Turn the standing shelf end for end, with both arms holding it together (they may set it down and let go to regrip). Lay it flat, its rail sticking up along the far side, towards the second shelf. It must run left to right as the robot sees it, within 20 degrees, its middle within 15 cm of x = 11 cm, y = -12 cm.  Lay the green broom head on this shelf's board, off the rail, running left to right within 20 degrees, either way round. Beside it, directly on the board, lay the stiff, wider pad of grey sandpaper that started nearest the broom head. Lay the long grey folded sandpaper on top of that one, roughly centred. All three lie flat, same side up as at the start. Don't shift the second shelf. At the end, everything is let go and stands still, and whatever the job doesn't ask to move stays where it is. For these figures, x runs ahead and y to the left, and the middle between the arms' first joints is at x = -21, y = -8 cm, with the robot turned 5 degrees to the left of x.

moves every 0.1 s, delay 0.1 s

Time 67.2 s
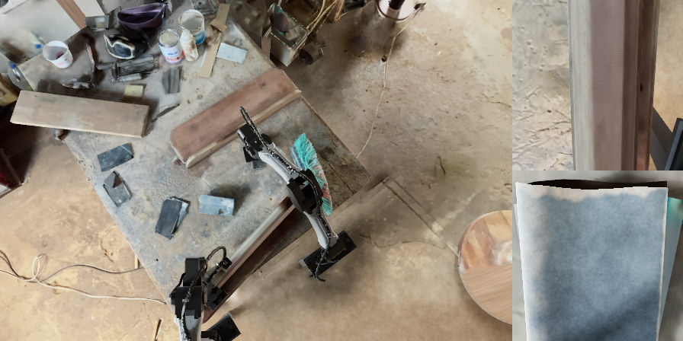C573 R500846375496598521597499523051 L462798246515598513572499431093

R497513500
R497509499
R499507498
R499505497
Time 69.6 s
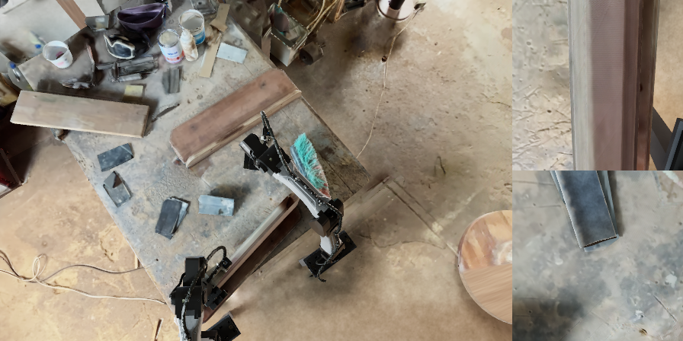C573 R505797351494594532599509493092 L462798246515598513572499431093

R546486421504545508500
R543489427507544508500
R541493434509543507500
R532503456506534502500
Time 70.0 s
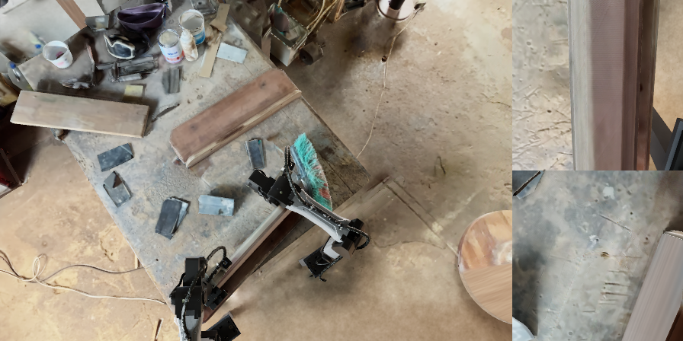C573 R517796323503595530589511457092 L462798246515598513572499431093

R526510475504526497500
R518507493503518496500
R514502500503511497500
R511497501503506498500
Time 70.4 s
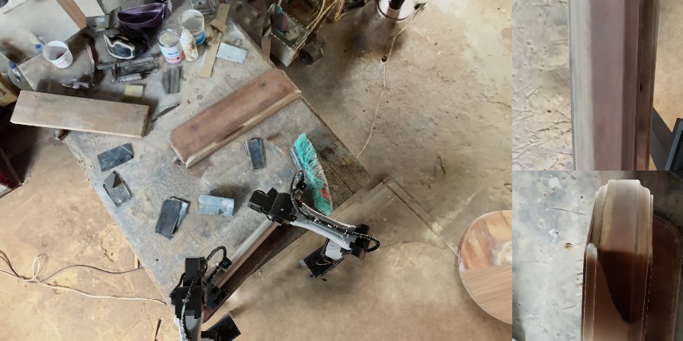C573 R522799310510595531575513435092 L462798246515598513572499431093

R510497501502503498500
R510497501502502497500
R510497501502501497500
R509497500502501497500
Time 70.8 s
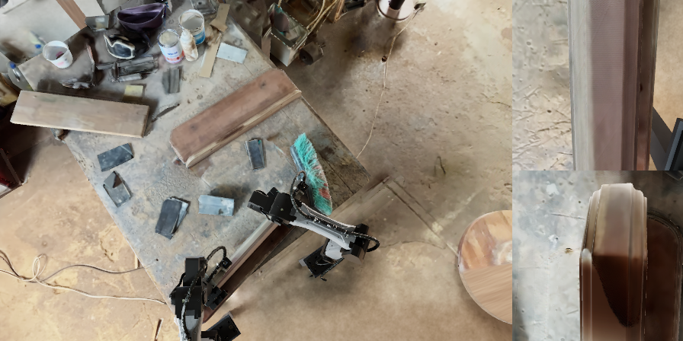C573 R523799311512594532572514432092 L462798246515598513572499431093

R506497500
R504497500
R502497500
R500497499
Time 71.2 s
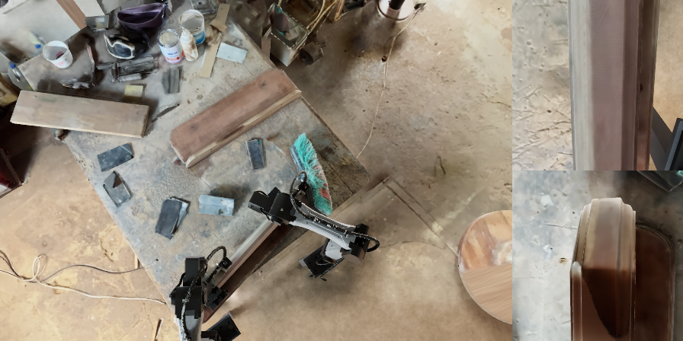C573 R525799311515593533571512431092 L462798246515598513572499431093

R500498499
R499498499
hold
hold
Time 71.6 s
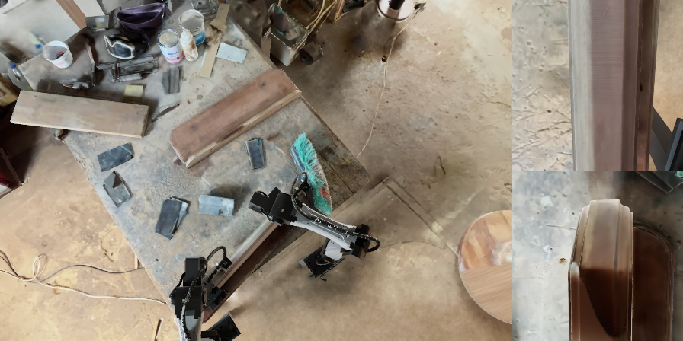C573 R525799311515593533572513431092 L462798246515598513572499431093

hold
R499506501499499498500 L500506500
R499512501498499496500 L501512499
R498527502495498491494 L501525499500499500493
R498540503494498486494 L502534500501499500493
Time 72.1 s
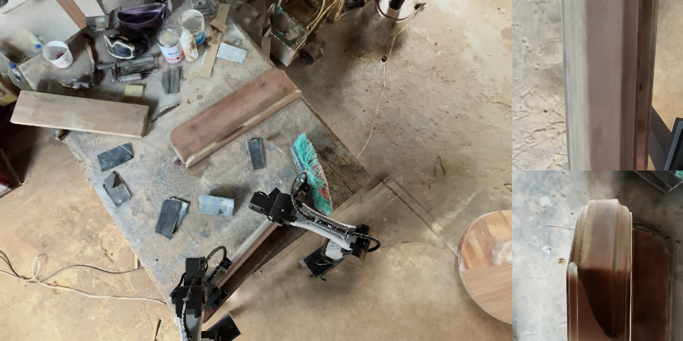C573 R526799310516593532572512431091 L462801245515598512572497431092

R496548503494498488481 L502537503502498500481
R496548504496498492484 L501536507504498500484
R495535504499498498486 L500526510505498500486
R494526504500499500494 L500517510505499500494
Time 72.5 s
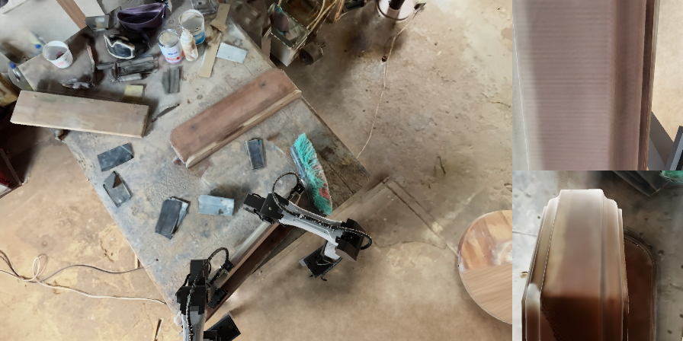C573 R527812310528592527573498432070 L463814243515599509573495432070

R493516504 L499506510505499500500
R495510504 L500501508504499500500
R496508503499499500492 L500499505503499500492
R498507502499499499492 L500499503502499500492
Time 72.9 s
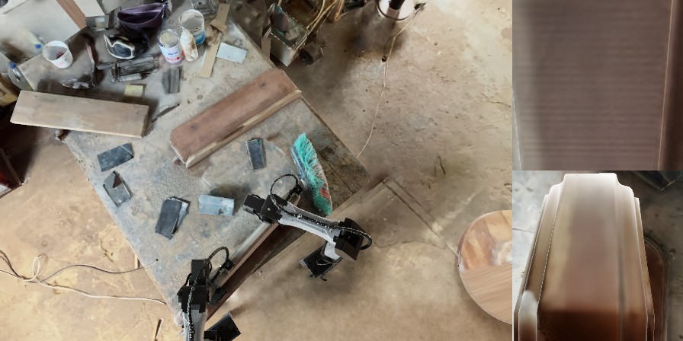C573 R525815311526592528573500432064 L463817245515598511573497432064

R499507502499499498484 L500499502502499500484
R500507502499499498488 L500500501501499500488
R500507501499499498466 L500500501501500500466
R500505501499500499472 L500501500500500500472
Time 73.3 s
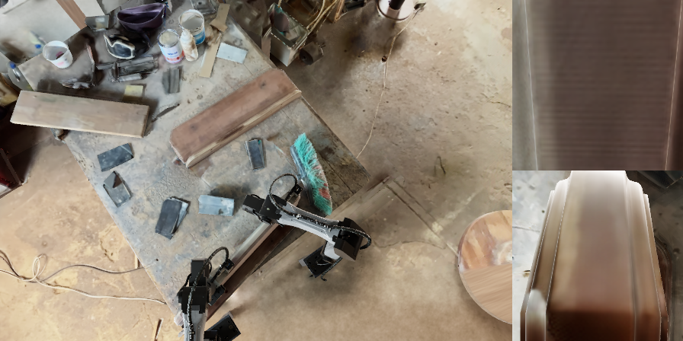C573 R525816311526592528574500432047 L463817245515598513573498432047

R500499503501499500483 L503494506504500499482
R502495505503499499483 L504487512508500498482
R504484506505498499483 L507473519513500496482
R506474508507498498490 L509459526518501495490
R502460518507496499490 L510446530518499494490
R498447527507495499490 L510432535519497494490
R493447543508492499490 L512433546520494494490
